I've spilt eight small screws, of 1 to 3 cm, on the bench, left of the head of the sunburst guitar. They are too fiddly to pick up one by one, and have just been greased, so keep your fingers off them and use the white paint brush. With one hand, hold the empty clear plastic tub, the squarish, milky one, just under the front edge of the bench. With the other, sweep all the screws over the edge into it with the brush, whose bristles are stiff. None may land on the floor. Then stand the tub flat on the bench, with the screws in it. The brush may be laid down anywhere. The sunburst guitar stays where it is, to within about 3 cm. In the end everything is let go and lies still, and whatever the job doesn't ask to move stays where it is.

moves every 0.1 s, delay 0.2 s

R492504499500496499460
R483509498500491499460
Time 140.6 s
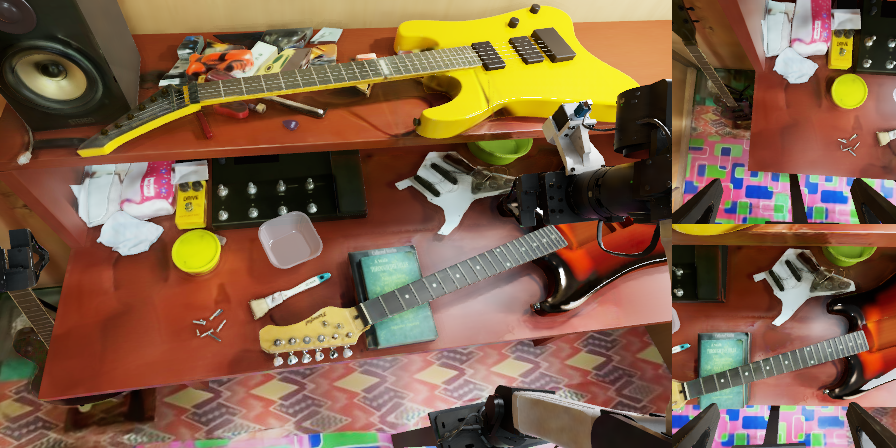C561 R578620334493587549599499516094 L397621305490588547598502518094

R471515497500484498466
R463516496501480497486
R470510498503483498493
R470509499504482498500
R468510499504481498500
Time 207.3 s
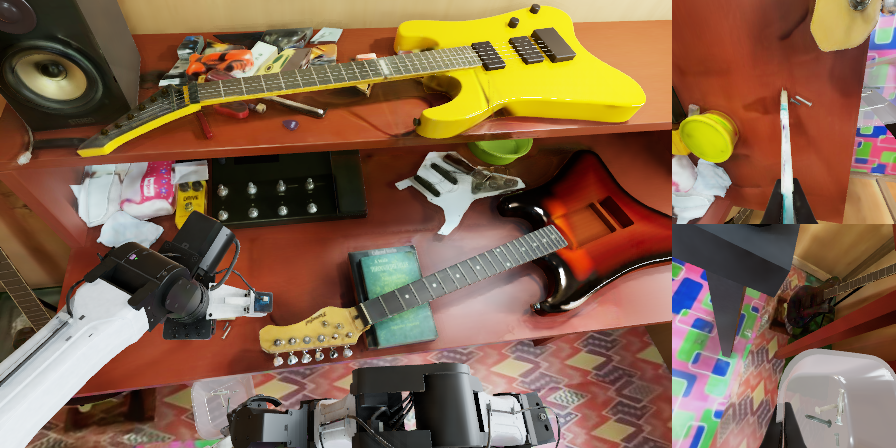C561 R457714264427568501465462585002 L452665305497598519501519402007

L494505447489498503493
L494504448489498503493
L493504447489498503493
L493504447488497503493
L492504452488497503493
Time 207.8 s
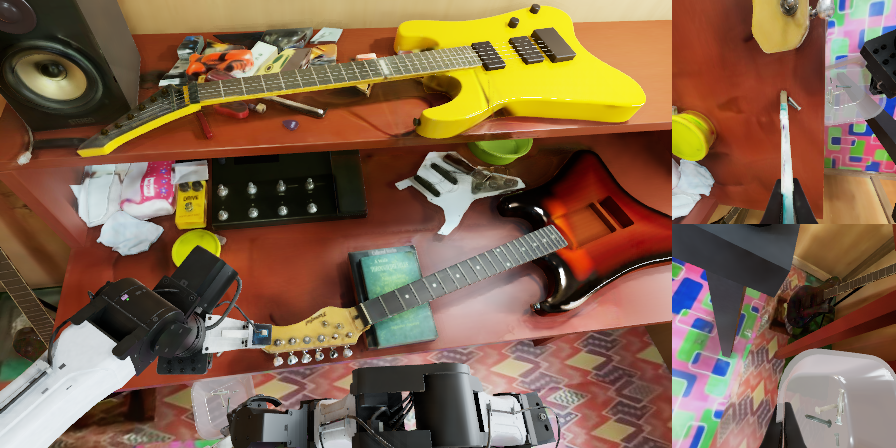C561 R457714264427568501465462585002 L453665293497598518499518402007

L492504457488497503493
L492503461487497503493
L492503462487498503493
L494503462488498503493
L495502462489498503493
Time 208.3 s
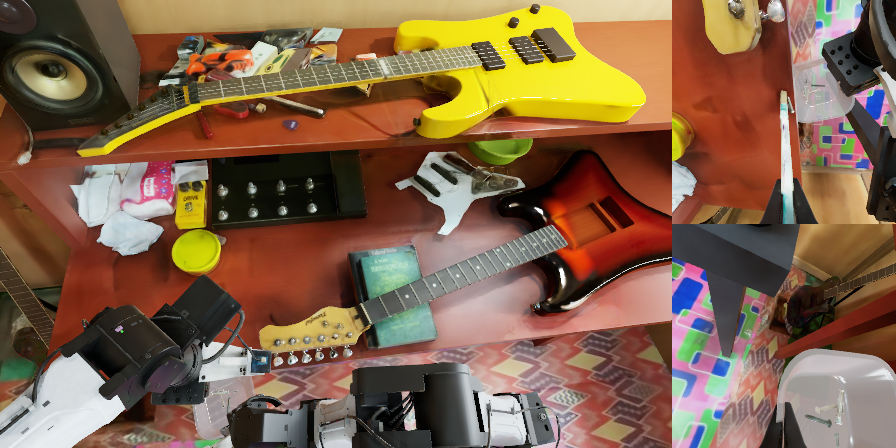C561 R457714264427568501465462585002 L454665285497599515500515401007

L497494468492498503493
L498485475495498502493
L501475487501497502493
L505465499506497500494
L504471502507497499493
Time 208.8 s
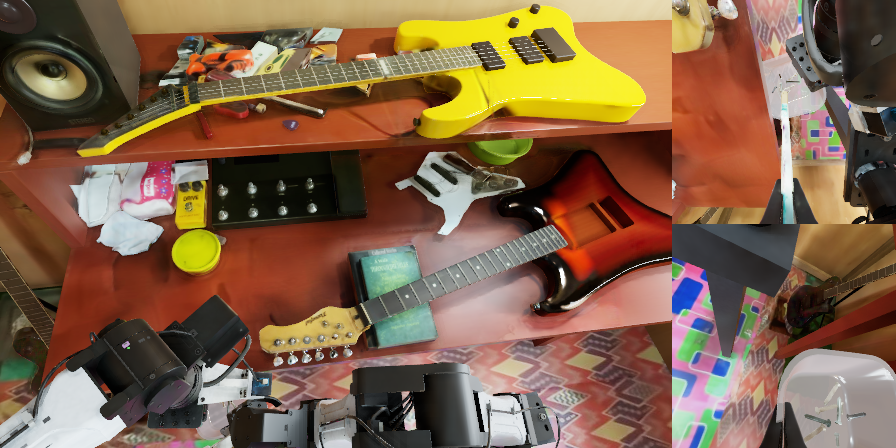C561 R457714264427568501465462585002 L454664276494600507499507400007

L498482501505497501493
L495492499503498502493
L495493500503499502493
L497493501503499501493
L497493501503499501493
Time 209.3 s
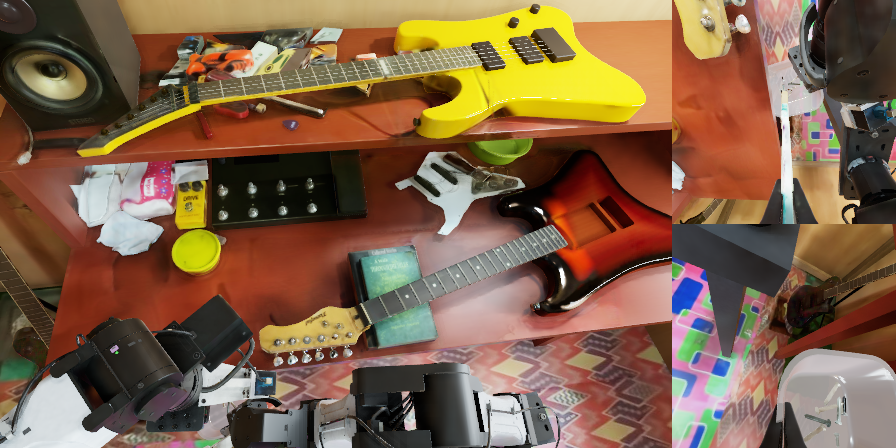C561 R457714264427568501465462585002 L456658275496599509501509400007

L498493501503499501493
L498493501503499501493
L498493502504499500493
L498493502504499500493
L498493502504499500494
L498493502504499500494
L498493502504499500494
L498493502504499500494
L499493501503500500494
L499494501
L500496501
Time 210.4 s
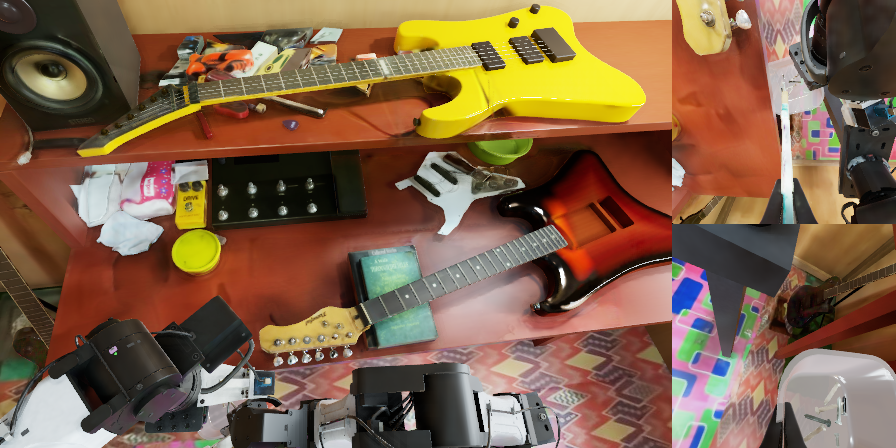C561 R457714264427568501465462585002 L456658275495599510501510400007

L500497501
L500498501
L500498501
L500498500
L500498501
L500498500
L500498501
L500498501
R504500493 L496498503502499500494
R507500486 L492497506504498500494
R514498474 L488497508505497501494
R520496466 L486498509505497501494
R515493476 L489500507504498501494
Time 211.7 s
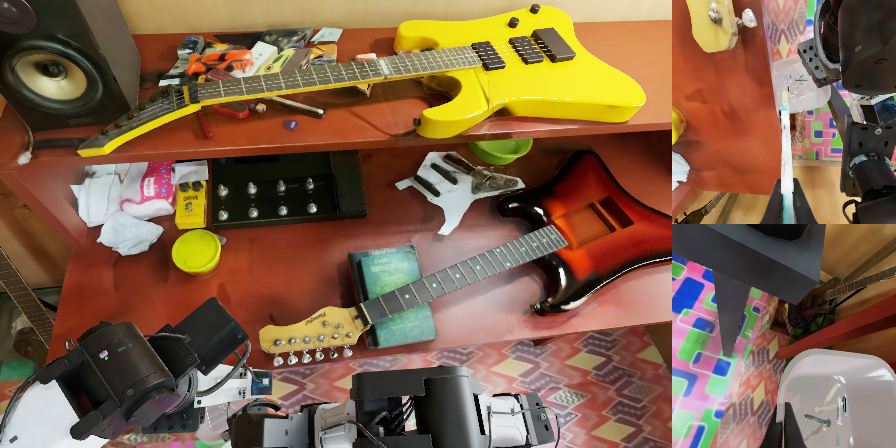C561 R458714261427569500464461585002 L455656276495599513502513401007

R508472489499503502498 L488502508504499502493
R503455502499504504498 L486503509504499502494
R505445507499505503498 L483503511505498502494
R507461506499504501498 L487502509504499502494
R512470506500503498498 L488502509504500502494
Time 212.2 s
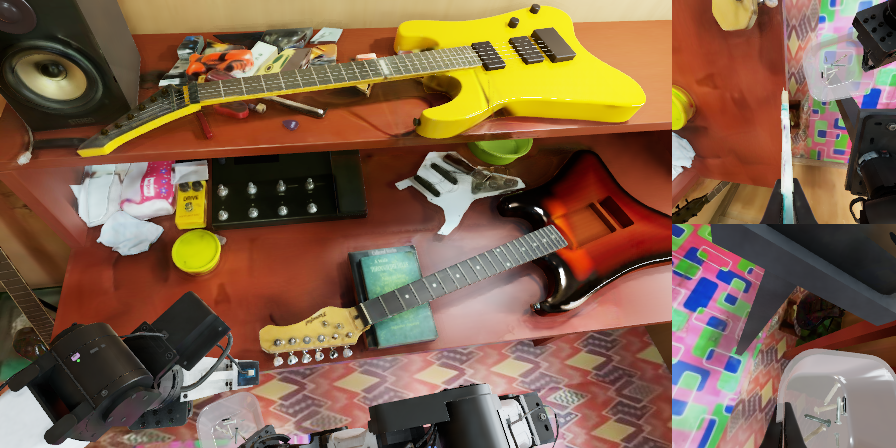C561 R464711251428570498461462584002 L450655278494598517506518402007

R518475507500503495498 L488502510504500502494
R520468508500503494498 L485502511505498502494
R514469507500503497498 L488502509505499502494
R513467507500503497498 L488502510505499502494
R514469507501503496498 L487503511505499502494
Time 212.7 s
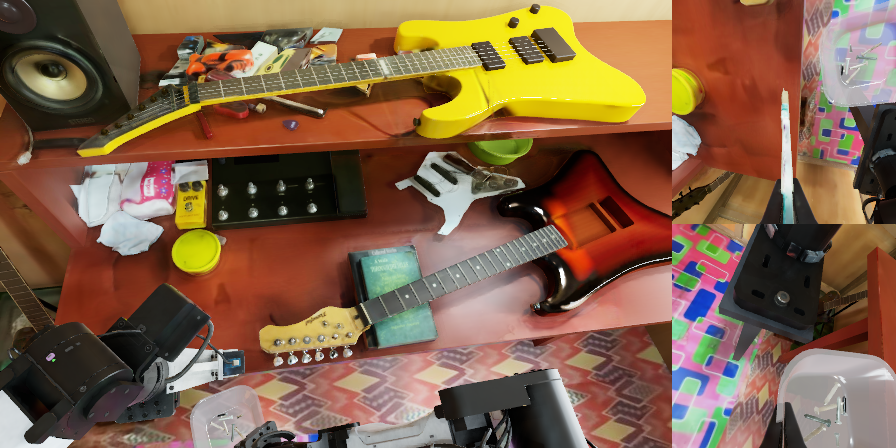C561 R465694251426567499463461585002 L445654281492597522510523403007

R514461507500502496498 L485503513506498502494
R508463506 L489503510505499502494
R507460506 L489502511505500502494
R510462507500502498498 L488502512505499502494
R513459509500502497498 L485502514506498502494
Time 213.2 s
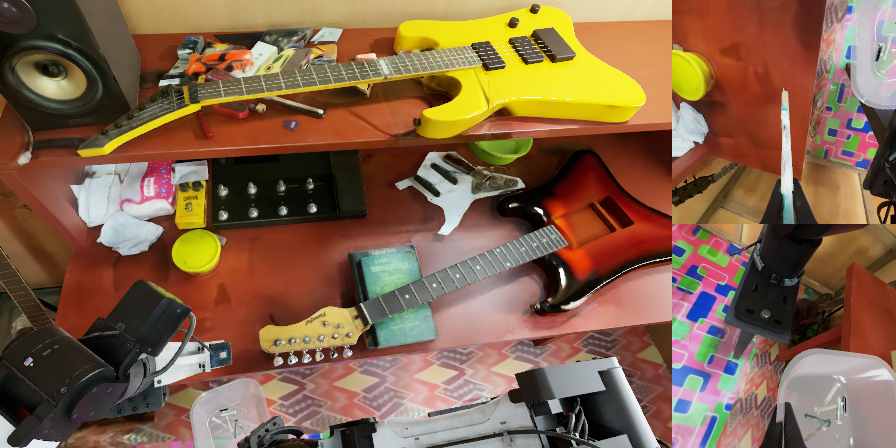C561 R468679252426567499464461585002 L440654284489595528513529405007

R511464508 L488502511505499502494
R509470519 L489502512505500502494
R510478532500501497498 L488503513506500502494
R511479541500501497498 L485503514506498502494
R508480528 L489502511505499501494
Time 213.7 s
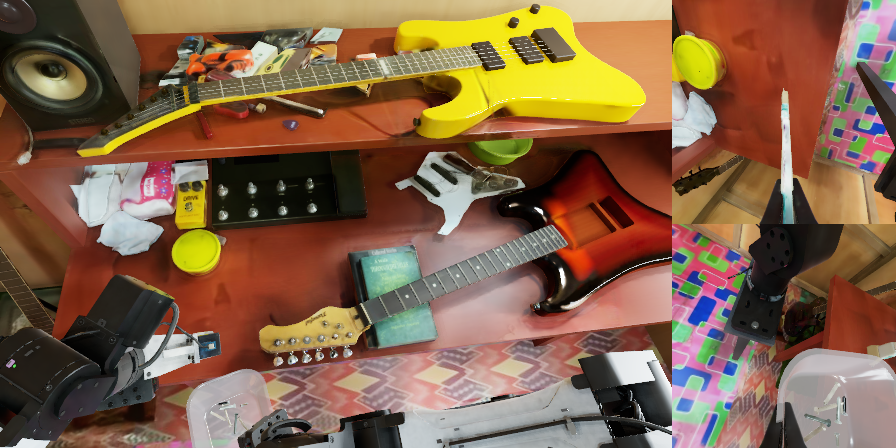C561 R470666255426567500465461585002 L435654287487594532516534407007

R505483525 L490501512506500501494
R503490528500496500498 L489502513506500502494
R503493537499496500498 L486502514506499502494
R502493532 L489501513506499502494
R501492529500496501498 L490501514506499502494
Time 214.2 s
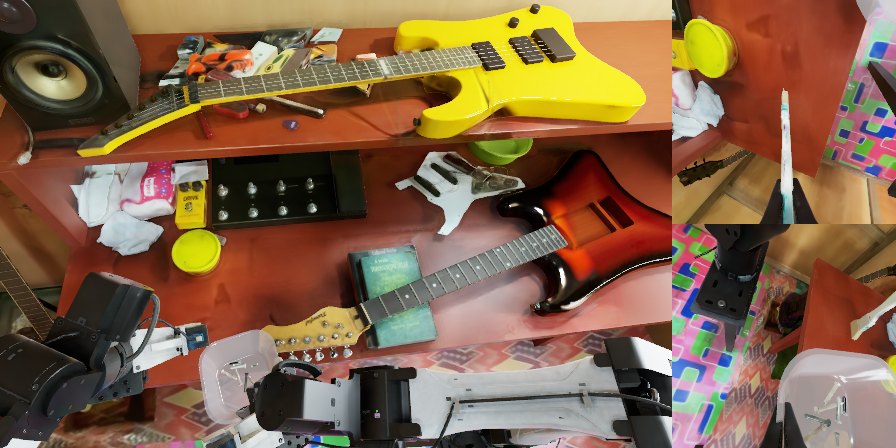C561 R472663270428569502466462586002 L431654290485592537519539410007

R500493529500495501498 L489502514506499502494
R499495536499495501498 L486502516507498502494
R499498530499497500498 L489502514506499501494
R500500528499496499498 L489501514507499501494
R500500529499495499498 L489501515507499501494
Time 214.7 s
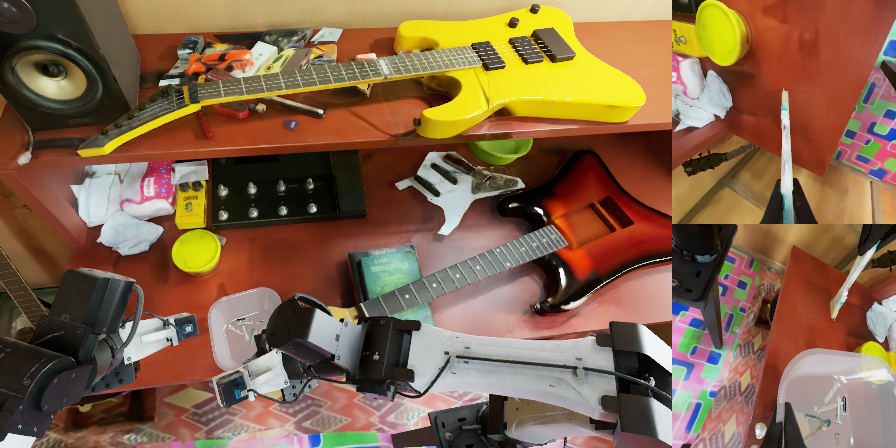C561 R473661286427568504468461587002 L426654293482590541522544413007

R500499535499495500498 L487501516508498502494
R501499530499496500498 L490501514506499501494
R501500528499496500498 L491504514507499502494
R500501529498495500498 L490508515508499502494
R499501535498495500498 L489511515509499502494
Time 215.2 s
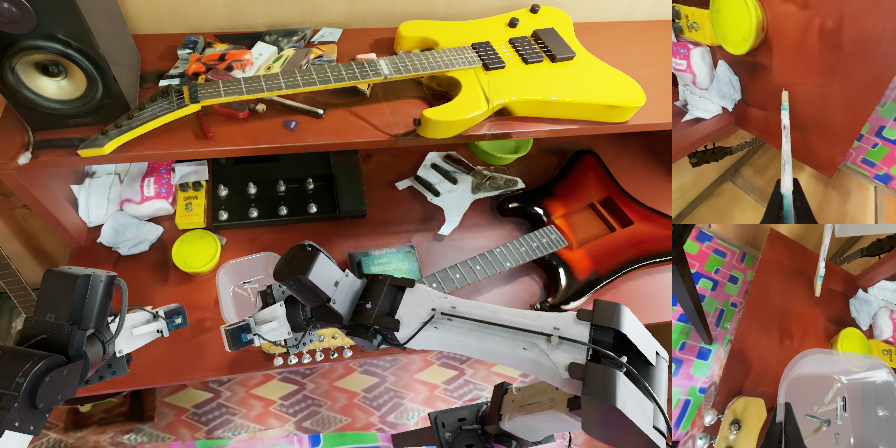C561 R473662301427568505469461587002 L422654296480587545524549416007

R501501528498496500498 L490507514508499502494
R502508525498496500498 L490505516510499502494
R502516524498496499498 L490506518510498503494
R499522528497495500498 L488509518511497503494
R499516523498496500498 L490505516509498503494
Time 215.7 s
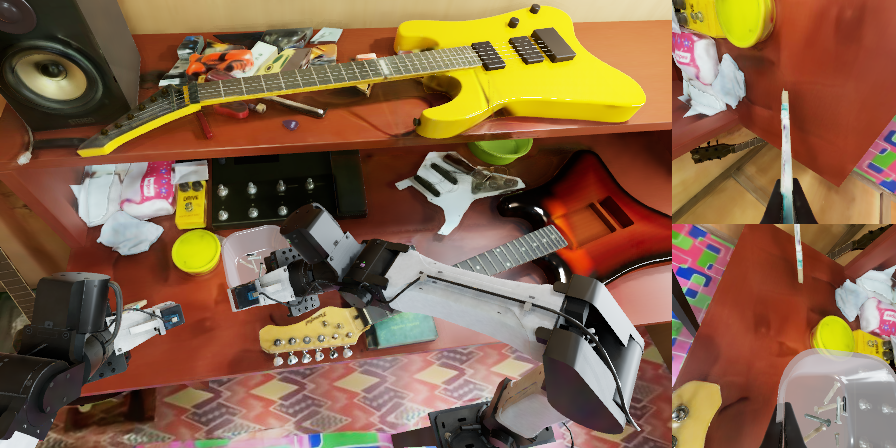C561 R473664315427568504468461586002 L418659298477584549525554420007

R499520517499497502498 L491507515510498503494
R496523511500496503498 L493509515511499503494
R494531509499496504498 L493515513510499503494
R498532506498497502498 L494510512509499503494
R501532504498498501498 L494506514510498503494
